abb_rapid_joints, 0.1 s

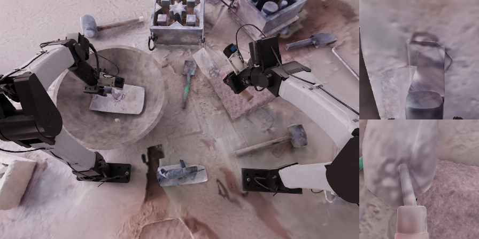R joints 20 92 61 -29 -15 -16, 351 -137 150, 37 40 -83, 66 -75 -7, 24. L joints 9 107 73 -58 6 103, 322 345 81, -2 -11 -99, -100 7 2, 45. Camera 19 12 762, 27 3 -96, 5 -100 -2
T_ROB_R: MoveAbsJ [19.9,91.6,61.4,-29.3,-14.7,-16.0], vmax, fine, tool0;
T_ROB_R: g_MoveTo 24.4;
T_ROB_L: MoveAbsJ [9.1,106.7,72.6,-58.1,5.9,103.1], vmax, fine, tool0;
T_ROB_L: g_MoveTo 45.1;

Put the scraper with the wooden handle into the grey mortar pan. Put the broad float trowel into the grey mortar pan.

T_ROB_R: MoveAbsJ [24.4,92.6,61.9,-27.4,-12.3,-10.8], vmax, fine, tool0;
T_ROB_R: g_MoveTo 0.0;
T_ROB_L: MoveAbsJ [9.3,105.3,76.5,-63.6,5.8,103.3], vmax, fine, tool0;
T_ROB_L: g_MoveTo 45.8;
